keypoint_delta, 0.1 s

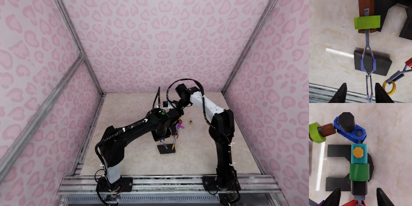R 109 734 533, -49 87 -2, -6 -1 100, 50. L 28 733 355, -1 100 8, 95 -2 31, 42. Camera 872, -1 75 66, 100 1 0

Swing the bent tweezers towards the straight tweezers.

R500502500501499496501500505 L505504511502499498513502496
